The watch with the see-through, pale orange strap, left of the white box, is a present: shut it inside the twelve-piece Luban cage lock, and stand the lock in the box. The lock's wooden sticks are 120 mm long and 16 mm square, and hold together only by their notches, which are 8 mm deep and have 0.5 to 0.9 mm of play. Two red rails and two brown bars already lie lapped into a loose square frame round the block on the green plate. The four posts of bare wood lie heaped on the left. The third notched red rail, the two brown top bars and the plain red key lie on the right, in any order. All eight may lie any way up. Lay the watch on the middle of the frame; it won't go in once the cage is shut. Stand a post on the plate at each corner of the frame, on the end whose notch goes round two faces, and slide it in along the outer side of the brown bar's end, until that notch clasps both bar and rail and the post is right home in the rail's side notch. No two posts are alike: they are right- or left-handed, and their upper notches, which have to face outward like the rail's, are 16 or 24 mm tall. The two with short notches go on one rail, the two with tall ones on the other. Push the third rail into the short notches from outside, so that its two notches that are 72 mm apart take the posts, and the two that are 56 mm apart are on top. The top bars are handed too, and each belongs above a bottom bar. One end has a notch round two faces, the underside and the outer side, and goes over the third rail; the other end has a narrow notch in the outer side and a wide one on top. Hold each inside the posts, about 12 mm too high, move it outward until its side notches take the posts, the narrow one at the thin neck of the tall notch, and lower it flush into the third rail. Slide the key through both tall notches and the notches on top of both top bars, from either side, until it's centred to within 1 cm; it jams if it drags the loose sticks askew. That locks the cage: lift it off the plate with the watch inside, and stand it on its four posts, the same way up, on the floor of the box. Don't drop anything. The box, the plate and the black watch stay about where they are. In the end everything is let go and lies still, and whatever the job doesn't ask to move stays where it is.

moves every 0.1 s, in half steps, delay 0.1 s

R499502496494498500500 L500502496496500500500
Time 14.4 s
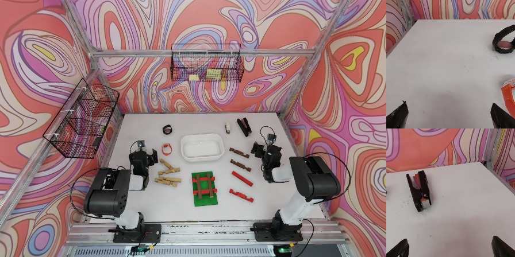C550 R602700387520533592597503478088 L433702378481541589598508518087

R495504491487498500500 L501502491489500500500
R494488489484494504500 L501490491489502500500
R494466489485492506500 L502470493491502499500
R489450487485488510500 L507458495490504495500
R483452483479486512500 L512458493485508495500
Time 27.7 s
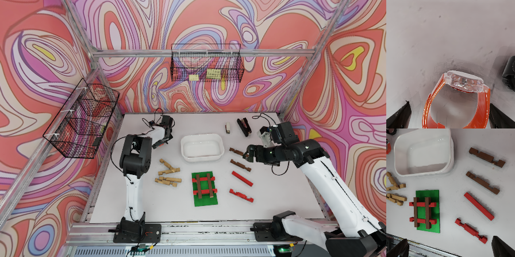C550 R564662342465585539593536504088 L447717405468586539578501563081

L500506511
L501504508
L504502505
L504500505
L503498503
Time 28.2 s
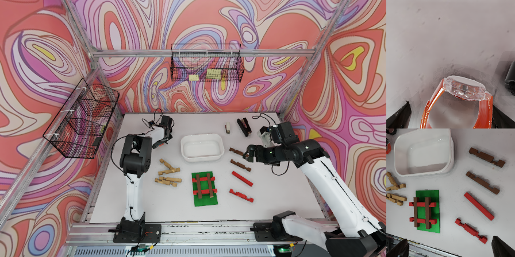C550 R564662342465585539593536504088 L447718406468586540578500563081

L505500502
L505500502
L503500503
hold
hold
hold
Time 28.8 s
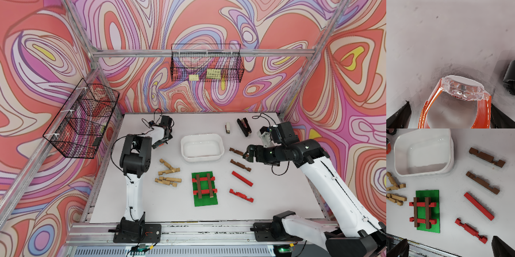C550 R564662342465585539593536504088 L447719406469586540578499562081

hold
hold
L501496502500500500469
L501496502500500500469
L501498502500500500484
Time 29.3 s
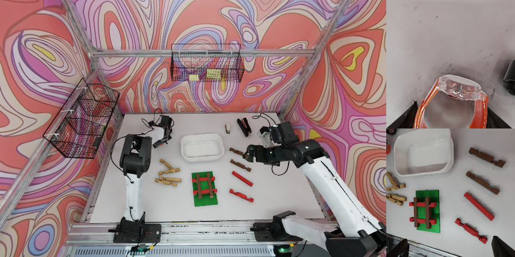C550 R564662342465585539593536504088 L447719406469586540578499562064

L501496502500500500489
L501496502500500500489
L500498500500500500489
hold
hold
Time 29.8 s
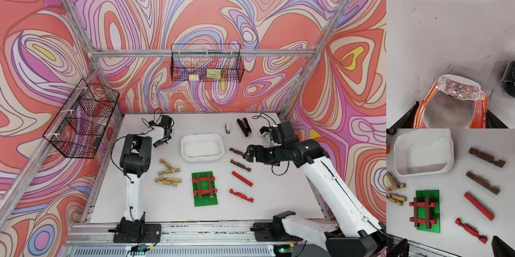C550 R564662342465585539593536504088 L447718407470586540578499562062

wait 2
L500492496498500501490
L499484492496500501490
L500470494
L501456497
L509448495503502501490
L517442487
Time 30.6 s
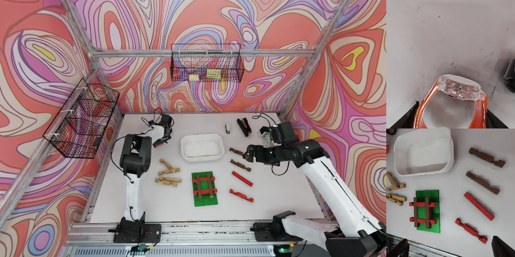C550 R564662342465585539593536504088 L447717406469587537578501562062

L521438481506502500490
L522430479508502499490
L527434475510502498490
L526444467506500500490
L523456459
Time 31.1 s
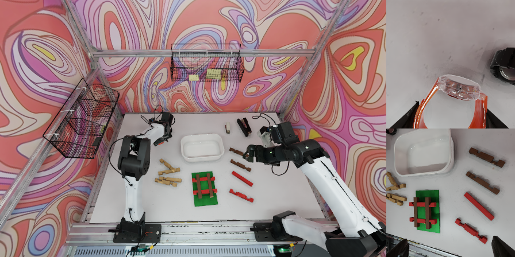C550 R564662342465585539593536504088 L450710403470587539580500561062

L523460459
L524458450
L526454445
L535448433
L542446429505496502490
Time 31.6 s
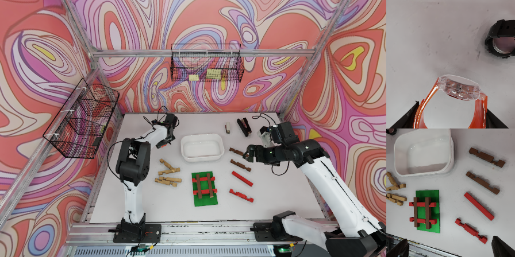C550 R564662342465585539593536504088 L456706396471588538580501560062

L539450432505496502490
L537454428
L536460425503496503490
L541462421
L526468439503494503490
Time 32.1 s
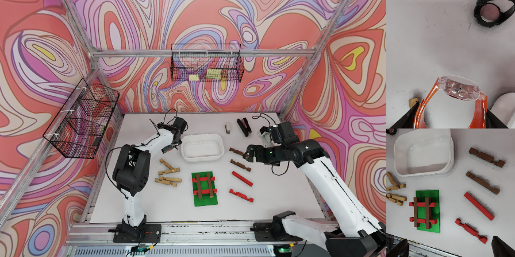C550 R564662342465585539593536504088 L467699384473588539582500558062

L526470439505494502490
L528472434505494502490
L535470423503496503490
L529470440505496502490
L527474441505496502490
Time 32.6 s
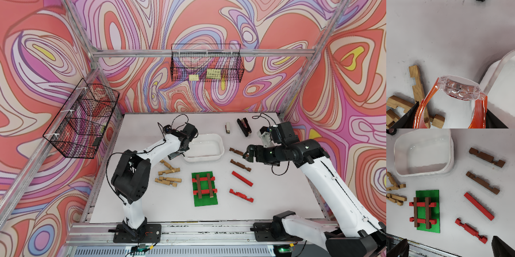C550 R564662342465585539593536504088 L477696373474588540583499556062

L525478435505494502490
L534480425503494503490
L524480440503496503490
L525482441505496502490
L529480440505496502490
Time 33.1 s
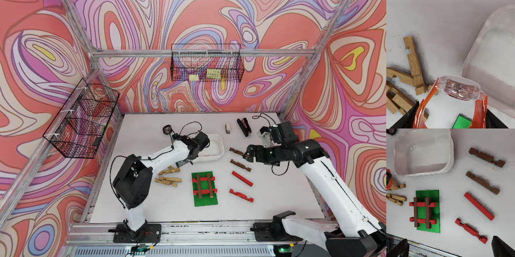C550 R564662342465585539593536504088 L487694362476588540584499554062

L537480433507496502490
L528480444507496502490
L528482449507496502490
L532484449507496502490
L543486443507496502490
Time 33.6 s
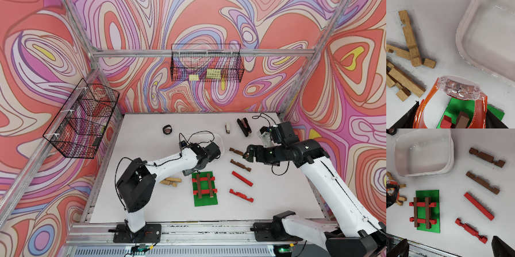C550 R564662342465585539593536504088 L496694351477588541585498552062

L536490452507498502490
L532504456505498502490
L534512455504498505490
L543516450506500504490
L538510458506502504490
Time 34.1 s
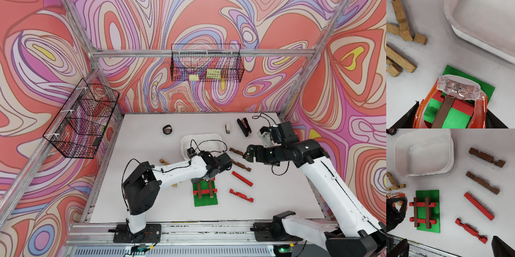C550 R564662342465585539593536504088 L507695342480588543587496550062

L527514464505500502490
L519516476505500502490
L518520478506500504490
L518520480506500504490
L517516483505502502490
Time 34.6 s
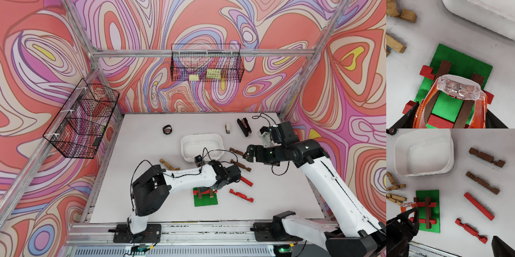C550 R564662342465585539593536504088 L514699334481588543588496547061

L510506492507500502490
L502504499507498502490
L496508500505498502490
L491514499504498505490
L489516498505500507490
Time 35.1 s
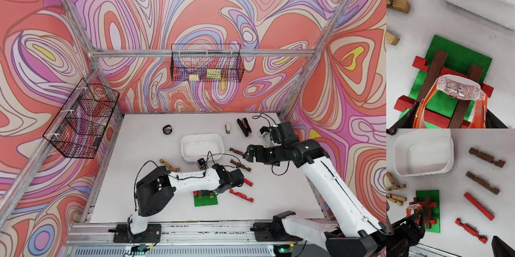C550 R564662342465585539593536504088 L517702333482588543589496546061

L483522496504500509490
L481522494504500509490
L483516496504500509490
L485510495503500507490
L486506497503500507490
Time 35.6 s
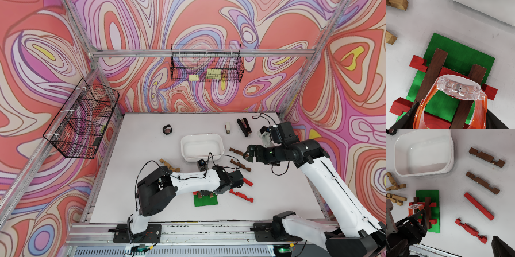C550 R564662342465585539593536504088 L516704333481588543589496546061

L486506497505500507490
L485506495503500507490
L486506497503500507490
L491502499
L491500499
L493500498
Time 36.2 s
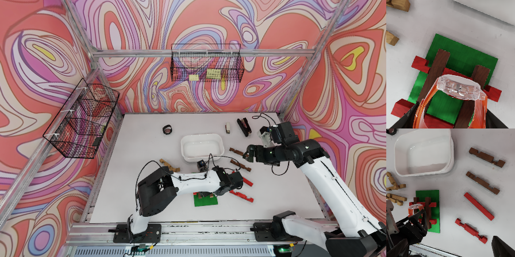C550 R564662342465585539593536504088 L516705333480587545589497545061

L493500498
L495500498
hold
hold
hold
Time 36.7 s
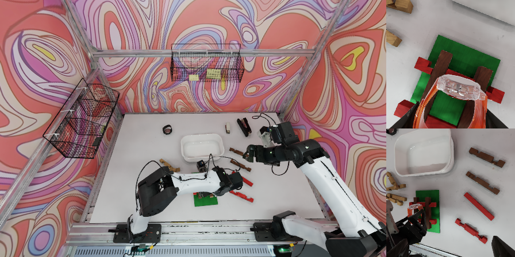C550 R564662342465585539593536504088 L515705332479587545589498546061

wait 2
L499504503
L496510506500498500490
L496510506
L498510507
L503510507
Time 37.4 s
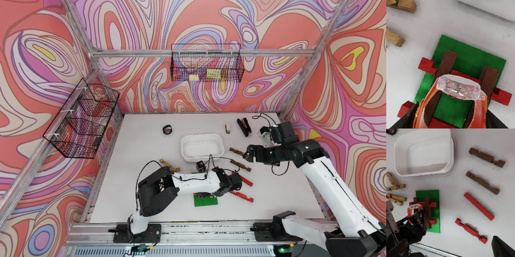C550 R564662342465585539593536504088 L513706332477587544589501546061

L505510507
L507508508
L509504507
L509502507
L509502507
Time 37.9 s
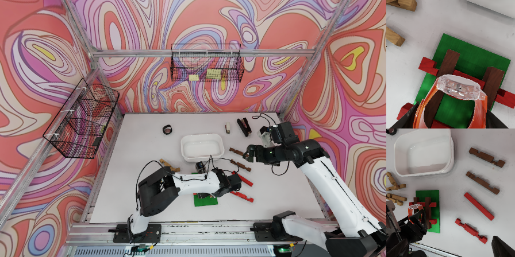C550 R564662342465585539593536504088 L513707332477587544589501546061

L507502508
L507502506
L504500505
L501500504
hold
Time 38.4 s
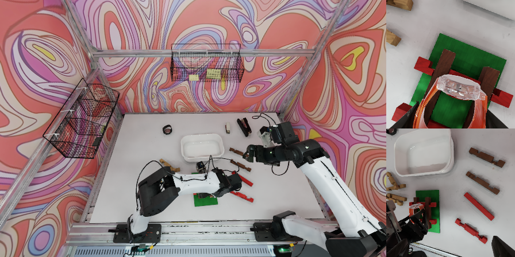C550 R564662342465585539593536504088 L514708332478587545589499546061

hold
hold
hold
L500500500499500503520
L500500500499500503520
L500500500499500503514
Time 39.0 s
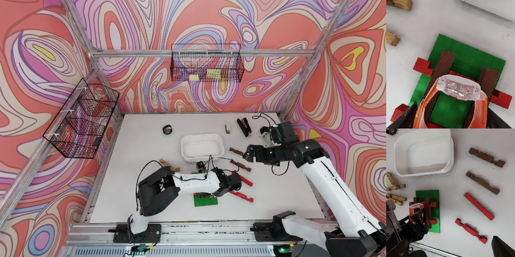C550 R564662342465585539593536504088 L514708333478587545589499546073

hold
L502494499
L502494499
L501488491
L501482485499500503500
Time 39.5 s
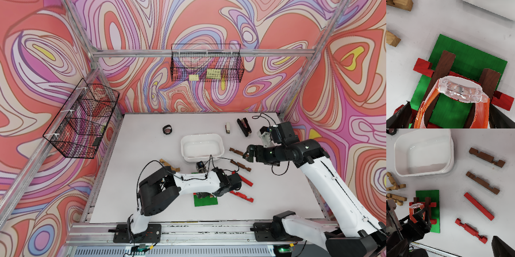C550 R564662342465585539593536504088 L514708333477587544589499546080

L502474478
L504466477
L507462474
L505460474498502501500
L504456482496504501500
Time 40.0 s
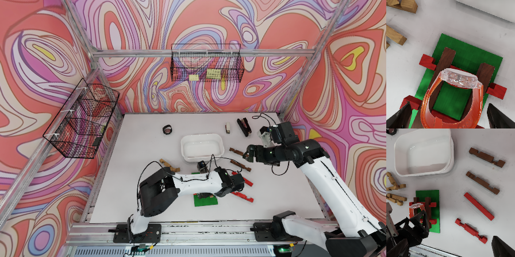C550 R564662342465585539593536504088 L515703330476586544589501546080

L502456489494508502500
L490452502491510504500
L476452511487512505500
L455452521481508505500
L437450532478502504500
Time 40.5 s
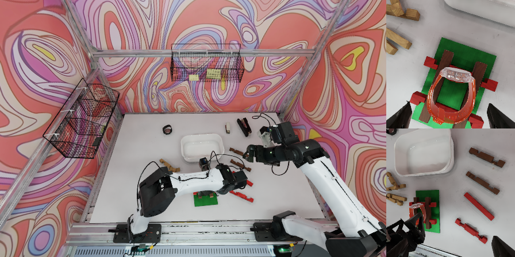C550 R564662342465585539593536504088 L514697332474587542591506542080

L451458523481502501500
L449464517480500499500
L442472516478498500500
L442474516480496497500
L432476519481490494500
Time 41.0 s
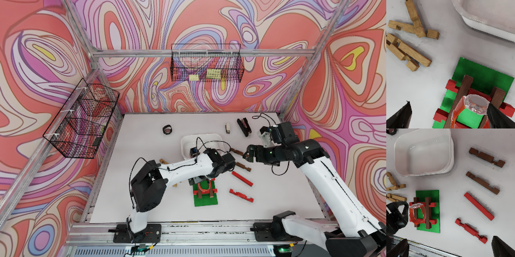C550 R564662342465585539593536504088 L502693340469590531588514545080

L430480518482488492500
L430486513482488492500
L427496515481486490500
L428504519484486487500
L434506518486486486500
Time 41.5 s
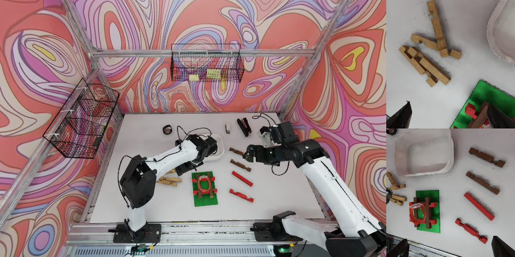C550 R564662342465585539593536504088 L487691347468593518582518554080

L442512528491484482500
L451518535496482478500
L455524540498482477500
L459532545502482478500
L470538550505484479500
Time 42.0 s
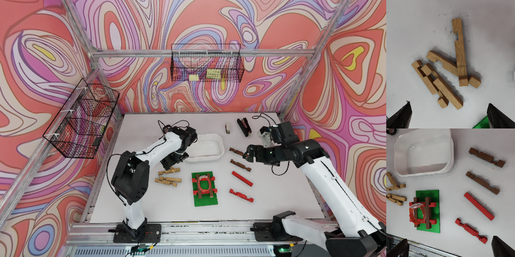C550 R564662342465585539593536504088 L472695354472596507573517566080

L477544547506486481500
L492536535505492485500
L499542526502496489500
L503542520503498490500
L501544519501498491500
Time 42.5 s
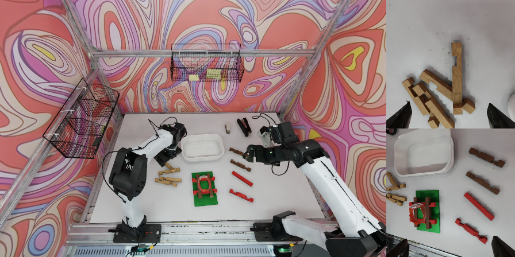C550 R564662342465585539593536504088 L465701362477597507567511573080

L498540518501496491500
L502534516504498492500
L504530511502498493500
L506528504500500494500
L505528502
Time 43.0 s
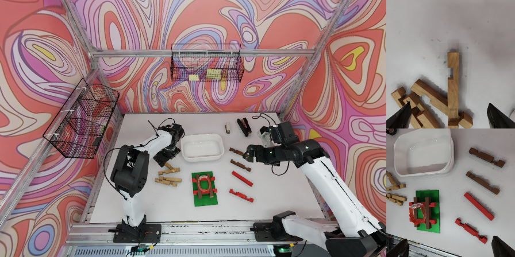C550 R564662342465585539593536504088 L464706364478597506566510575080

L504528499
L504528499
L506522498
L506516500
L509512501
